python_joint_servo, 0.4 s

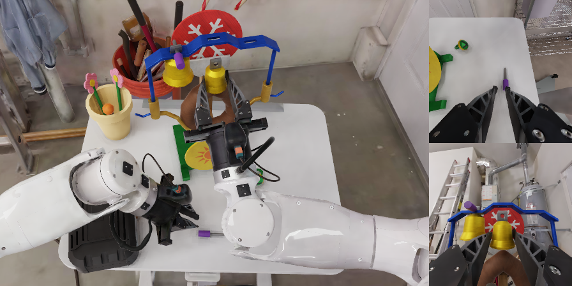R joints -33 -46 -1 -116 35 -19 -70, 503 -37 336, 90 21 37, 22 -98 0, 37. L joints 41 -42 -17 -106 -27 37 -43, 348 6 50, 1 -59 -81, -100 -2 0, 21. Camera 7 -15 868, 56 -3 -83, -1 -100 3
right.servo_j([-0.581, -0.806, -0.015, -2.031, 0.612, -0.327, -1.217])
right.gripper.move(0.037)
left.servo_j([0.712, -0.741, -0.301, -1.854, -0.468, 0.645, -0.747])
left.gripper.move(0.021)

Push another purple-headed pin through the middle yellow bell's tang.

right.servo_j([-0.571, -0.830, 0.022, -1.992, 0.648, -0.322, -1.174])
right.gripper.move(0.000)
left.servo_j([0.712, -0.744, -0.298, -1.855, -0.464, 0.647, -0.746])
left.gripper.move(0.023)
